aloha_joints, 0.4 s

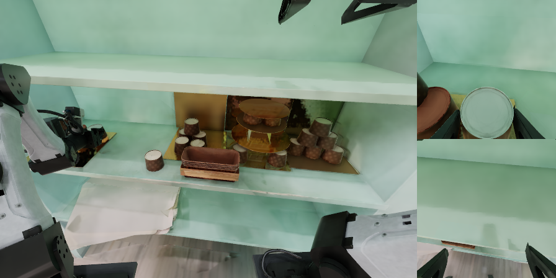R joints 47 61 105 -89 39 31, 194 -176 418, 83 -2 -55, -2 -100 2, 92. L joints 29 132 55 65 32 5, 501 408 45, 98 -5 -18, -5 -100 2, 57. Camera -94 -4 402, 82 -6 -56, -6 -100 2
[0.506, 2.304, 0.955, 1.129, 0.555, 0.089, 0.62, 0.819, 1.061, 1.827, -1.558, 0.680, 0.544, 1.00]

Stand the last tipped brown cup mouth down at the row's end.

[0.507, 2.308, 0.955, 1.129, 0.556, 0.095, 0.61, 0.819, 1.061, 1.827, -1.558, 0.680, 0.544, 1.00]
